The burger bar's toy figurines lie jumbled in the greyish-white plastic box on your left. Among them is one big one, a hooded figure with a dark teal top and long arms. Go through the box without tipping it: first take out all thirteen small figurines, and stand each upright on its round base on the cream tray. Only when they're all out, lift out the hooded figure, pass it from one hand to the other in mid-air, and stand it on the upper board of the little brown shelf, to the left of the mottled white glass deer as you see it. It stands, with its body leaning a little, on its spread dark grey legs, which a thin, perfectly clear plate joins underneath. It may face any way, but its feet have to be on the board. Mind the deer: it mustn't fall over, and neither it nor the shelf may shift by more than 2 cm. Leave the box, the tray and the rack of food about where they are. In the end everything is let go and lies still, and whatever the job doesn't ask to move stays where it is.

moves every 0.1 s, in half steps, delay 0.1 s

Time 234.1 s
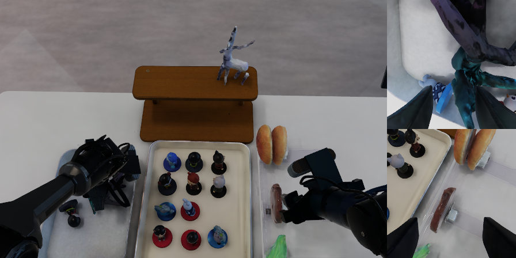C558 R542672321477583550593502538058 L430700341459589520519529406038

R506490506
R504492506
R502494504
R500494504
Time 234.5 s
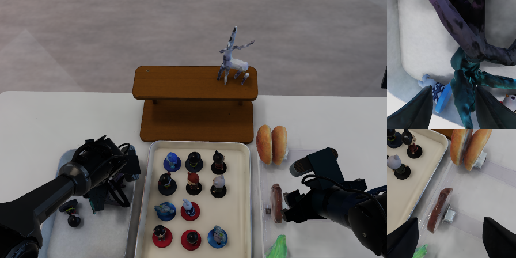C558 R542671321478583551593502537058 L430700341459589520519529406038

R500496502
hold
hold
hold
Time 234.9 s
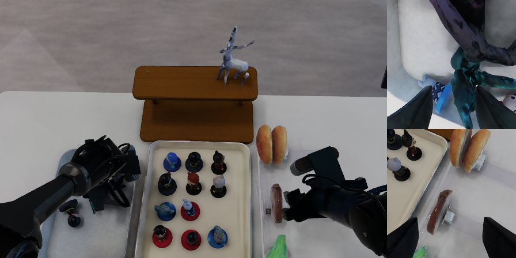C558 R543670321478583552593502537058 L430700341459589520519529406038

L506488498
L512476495
L515452489502498496500
L517434483502496494500
L499428478507492482500
L483430473511490471500
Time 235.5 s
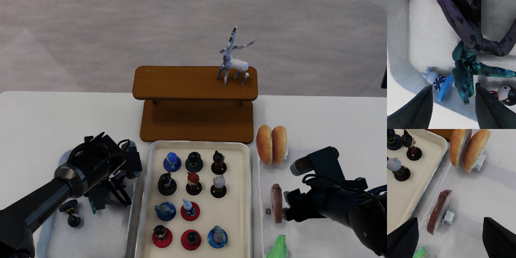C558 R543670321478583552593502537058 L433693339462590522521531407038

L464448468512486463485
L452464466512482461485
L452490468510480463493
L459506472506482468500
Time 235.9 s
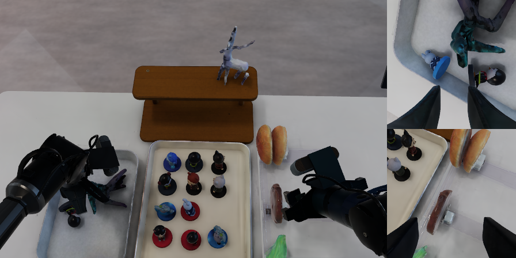C558 R543670321478582552593502537058 L427684333478594525535532412024

L467514480505484476500
L477518485501488484500
L484518491498492490500
L486518495496494494500
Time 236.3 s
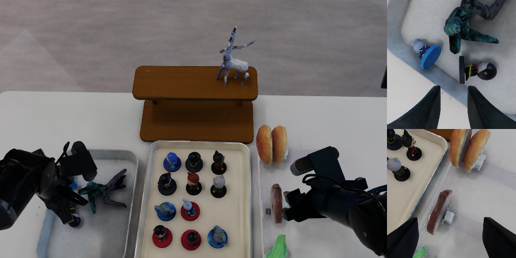C558 R543670321478582552593502537058 L421686329487596524547527416024

L488516495496496496500
L488518497496496496500
L490516497
L492518498496498498500
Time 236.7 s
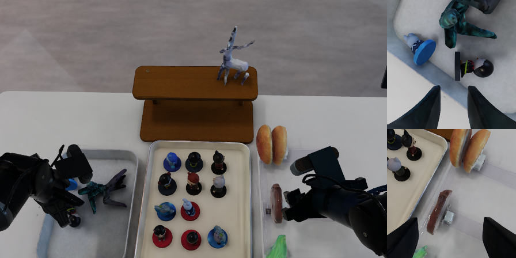C558 R543670321478582552593502537058 L420688327489597522549525417024

L492520498494498500500
L492518498
L494514500
L494510502
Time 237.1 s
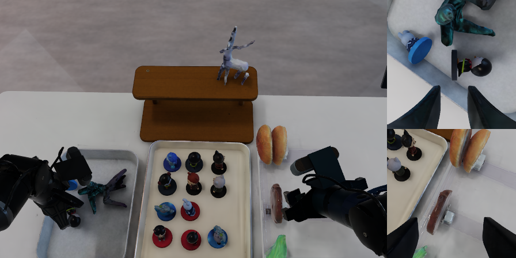C558 R543670321478582552593502537058 L419689326489597520550523416024

L494508504
L494506504
L494506502
L496506502
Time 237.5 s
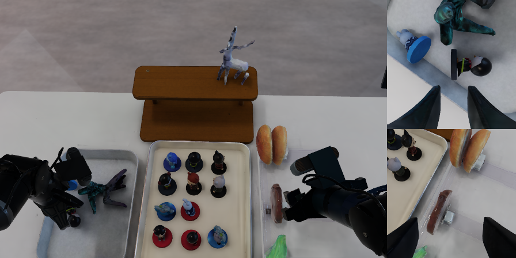C558 R543670321478582552593502537058 L419690326489597520550523417024

L498502502
hold
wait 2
L500518504
L498538506502502502500
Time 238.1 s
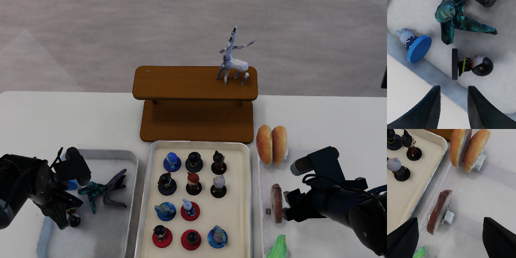C558 R543670321478582552593502537058 L418691327489597520551523417024

L496556508
L493564510504502502500
L491554512
L491544512
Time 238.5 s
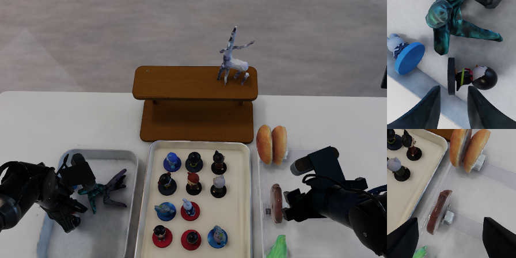C558 R543670321478582552593502537058 L418699328489597520550523416024

L494528508
L496518504
L496508502
L496504500
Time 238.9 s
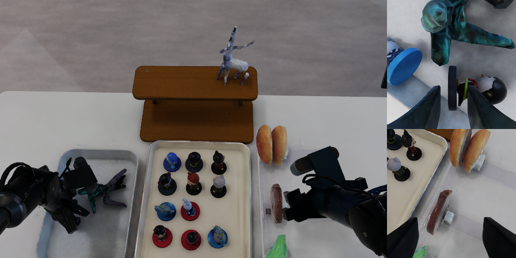C558 R543670321478582552593502537058 L418704329489597521549524416024

L496502500500500502477
L496502498500500502477
L496500498500500502491
L496500498500500502494
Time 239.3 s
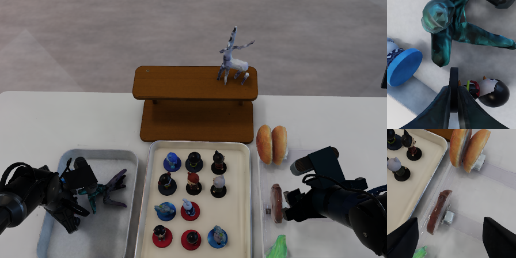C558 R543670321478582552593502537058 L418705329489597522549524416007

L498500498500500502494
L498500498500500502494
R488500505496496504500 L500490498
R474502507492492506500 L502478496
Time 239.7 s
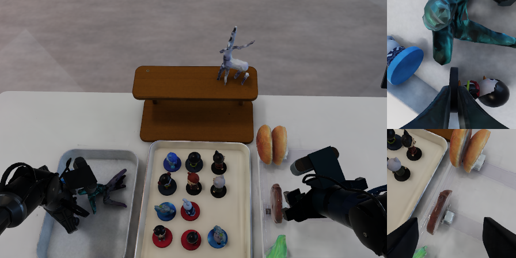C558 R543670321478582552593502537058 L417705329488597522549525417007

R455504512489486511500 L504458494
R443510515483482513500 L504436492
R435514513479478515500 L510420494502500498494
R429514514479476517500 L516412495504498496494
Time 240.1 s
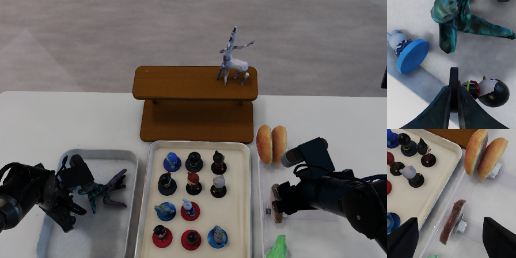C558 R536670324469583547590509542058 L416699329487597522550526417007

R428514512479476521495 L528424499507488488494
R428514512481474521495 L540438502511480479494
R428512512483474523500 L548452506513474471494
R428512512485474523500 L555460511516470469494
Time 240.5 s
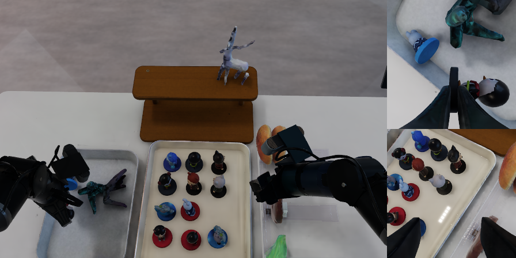C558 R524671328455582535583523551054 L419689328491596525557526422007

R428510510485474525500 L557462513514468467494
R428510510487474527500 L559464515514466465494
R430508509487476527500 L559464519514466463494
R430506509489476529500 L559464521514466463494
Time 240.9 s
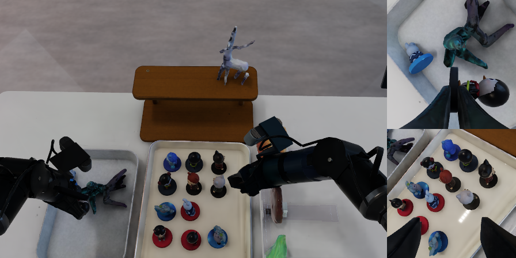C558 R513673331440576524572537559054 L427685329501596529574519435007

R430504509491476530500 L559464523514466463494
R430504509493476530500 L561464523512466461494
R430504509494476532500 L561466523508466462494
R430502509496478532500 L561468523506466462494
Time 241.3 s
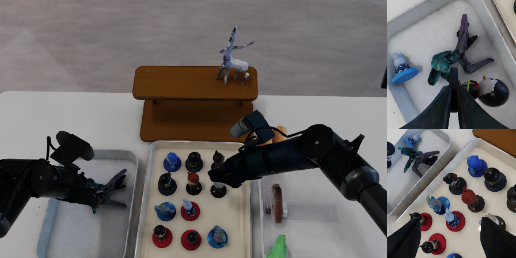C558 R503674335427567516559549564054 L434682331512593534587507452007

R428500508498478534500 L561470523504466462494
R428498508498480534500 L561474523502466462494
R428498506500480536500 L561478521498468460494
R426496504502480536500 L561482521496468460494
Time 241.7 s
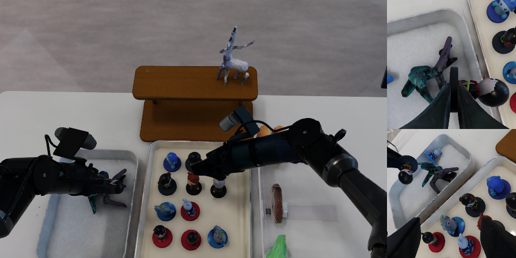C558 R493675339416553510545558568054 L442680333522590537595490470007

R430496501504482534500 L561484521494468462494
R436494499504484532500 L561484521494468462494
R452492494503486524500 L557486521492468464494
R466492492503488518500 L553488519492472468494
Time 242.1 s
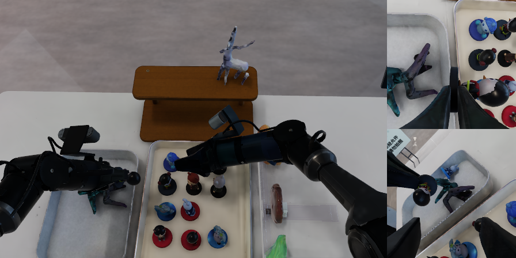C558 R484676342408539507532563571054 L450680335531587538595471489007

R477490489501490512500 L545488518493478474494
R483492487500492508500 L539488516495482478494
R485492485498492506500 L535488514495484480494
R487494483498492506500 L533488514497486482494
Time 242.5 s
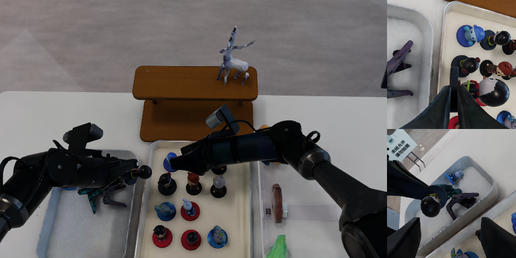C558 R482676343407536506529563572054 L455680337537585537591459503007

R487494485498492506500 L533488514497488482494
R487494485498492506500 L529488513499490486494
R489496487498492504500 L527486513499492486494
R494496490 L527486511497490486494
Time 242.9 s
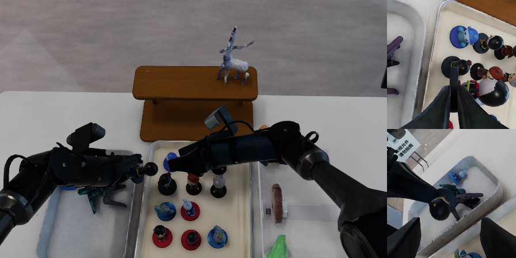C558 R481675342406534504526564573054 L458681338540584537588454511007

R498498496 L523486511500494490494
L518486509502496492494
L514486509504500494494
L514486509504500496494
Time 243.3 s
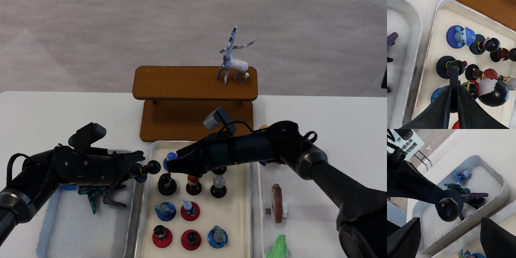C558 R480675341406533502524564573054 L460681338541584536586451516007

L512486507
L512486507
L510488505
L506492504
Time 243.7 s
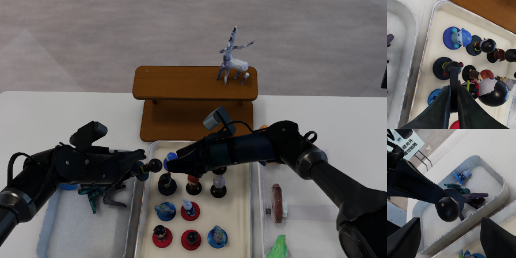C558 R480675341406533502524564573054 L461680339542583537585450515007

L504496502
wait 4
R486504499500502498500
R470508495500502494500
R454514496500502494500
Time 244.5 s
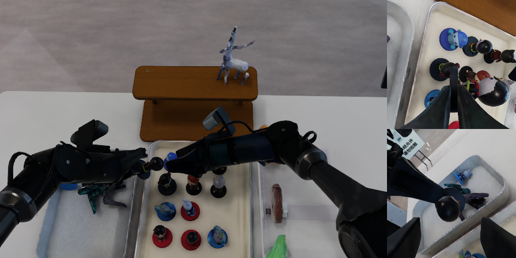C558 R479675340406533502524564573054 L461679339543582537585449515007

R448518499500502492500
R454520502500502494500
R464520506500504496500
R476514507
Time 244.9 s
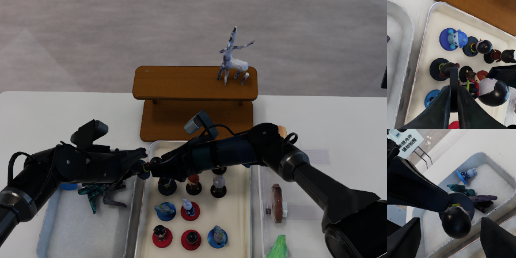C558 R471677339407536500524564573054 L461679339543582537585449515007

R484510507
R490504508
R494502508
R496500508500504498460
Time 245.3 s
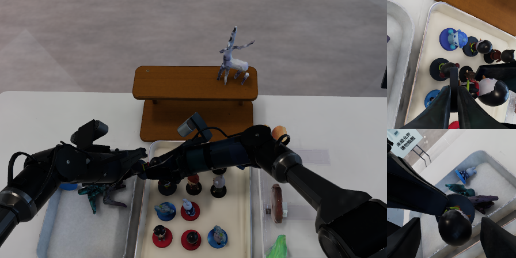C558 R469679339407536500525564573054 L461679339543582537585449515007

R498500506500504498460
R498500506500504500461
R496498502502502500474
R498498502502502500474
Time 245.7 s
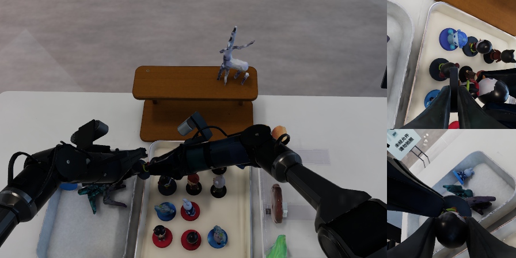C558 R469679340407537501526564572027 L462679339543582537585449515007

R498498500502502500474
L500500500500500500514
L500500500500500500514
L500500500500500500510
L500500498
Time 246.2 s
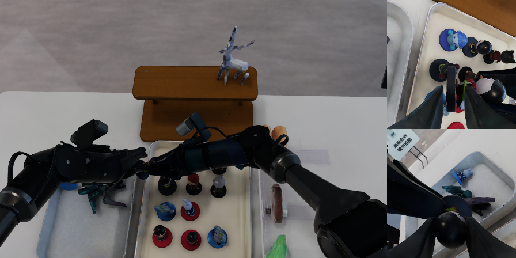C558 R469679340407537502527563573027 L461679339543582538585449515019

R504498502
R504498502
R504500502 L494490494
R504502504 L489480489
R504504504 L475468483498496500500
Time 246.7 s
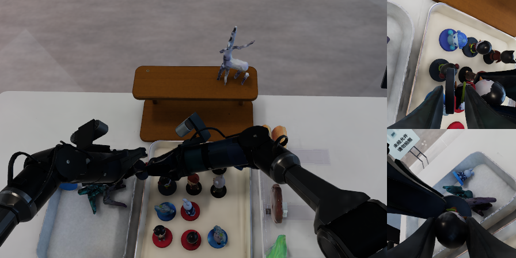C558 R468679340407537502527563573027 L461679339543582538585449515019

R504506504 L465458480494494500500
R506508496498496494490 L451470486488482501500
R505510486498494490490 L444488495482472501500
R505508470497490480490 L440506499476464501500
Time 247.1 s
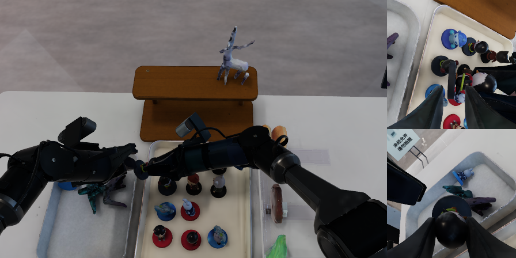C558 R469680340408538502527563573027 L457673337542583538583448522019

R502500454499486474490 L438512503476462501500
R499498444500484468490 L438516505474460503500
R495496438502482464490 L438522505474460503500
R495502438502484464490 L436524505474458503500
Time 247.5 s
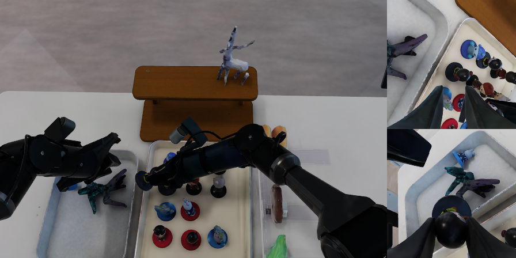C558 R470680333414551496531559575027 L449674339534587536575452546019

R497506438504486462490 L436524505474458503500
R499510440504488462490 L436522505474458503500
R499510442506490462490 L438522505474458505500
R501512444508492462490 L438520503476456505500
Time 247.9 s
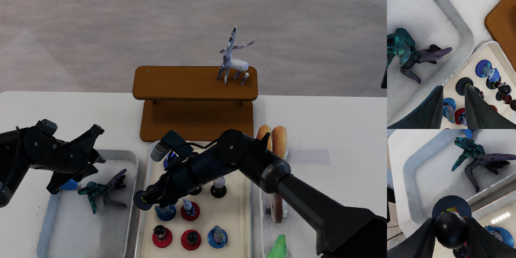C558 R469681323426567491536550579027 L440677341526591532561459568019

R501514446510494461490 L436520503476456505500
R501518448512494461490 L436522503476456505500
R502520450514496463490 L436522503476456507500
R502522452516496463490 L436520501478454507500
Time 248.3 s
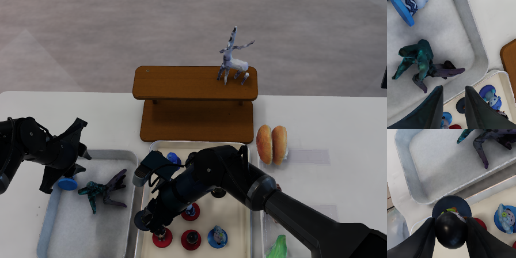C558 R469683314443581492541537583027 L432679343518595527542468585019

R502524452518496465490 L436520501478454507500
R502526454520498465490 L434520501480454507500
R502528454522498467490 L436520501480454509500
R506534458520498469490 L440520497480458509500
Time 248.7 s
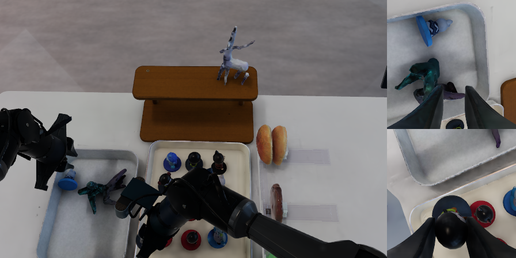C558 R468687304459591498543521588027 L423682346509597523520476595019

R506534466519498473490 L448520495482466509500
R507530476517500479490 L456518492484474507500
R505528486513500483490 L467522488484482507500
R504528494509502490490 L475522485486488505500
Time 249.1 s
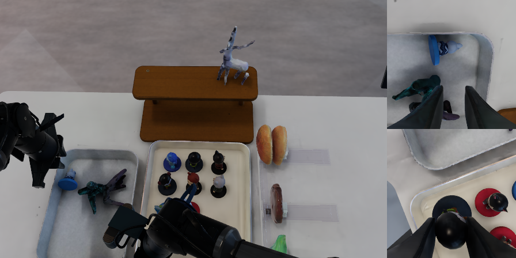C558 R469691298472596506542507590027 L417684347503598517502483599019

R502526498506502492490 L481524483486494505500
R500528500506502494490 L483522483486496505500
R496526500506500496490 L483520483486496505500
R496526502 L485520481488496503500
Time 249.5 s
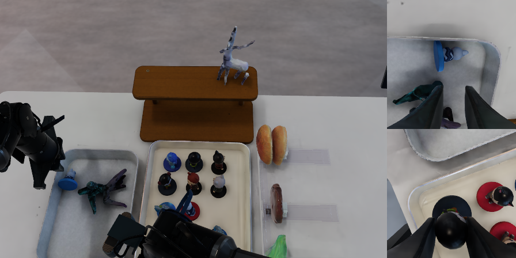C558 R470694296476597508542503591027 L416687346502599513499487599019

R494524504 L487520481488498503500
R494520506 L487516483490498502500
R496516506 L487516483490500502500
R496512506 L487512483490500502500
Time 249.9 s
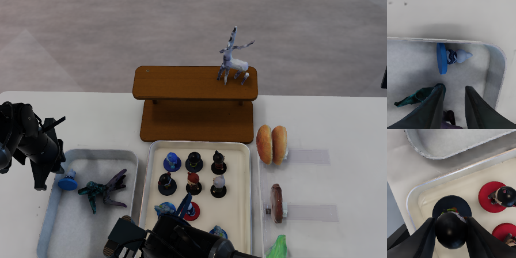C558 R470696296476597509542502591027 L416689346502599511498489599019

R496512506 L487510485492500502500
R496510506 L487510485492498502500
R496510506 L489508485492498502500
R496508504 L491508484492500502500
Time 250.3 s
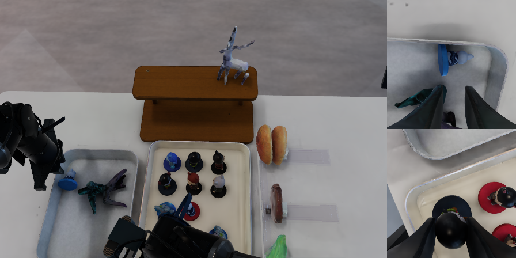C558 R470696296476597510542501591027 L415689345502600510498490599019

R498506502 L493506488
L496504494
hold
hold
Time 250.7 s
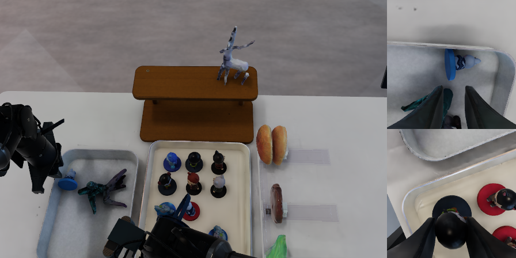C558 R469697297477597510542500591027 L414690344501600507498493600019

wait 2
R504510498500500496490 L500520500
R508522496500500492490 L500538502
R510532496498502490490 L500558504500502500500
R510538494498502490490 L501566512
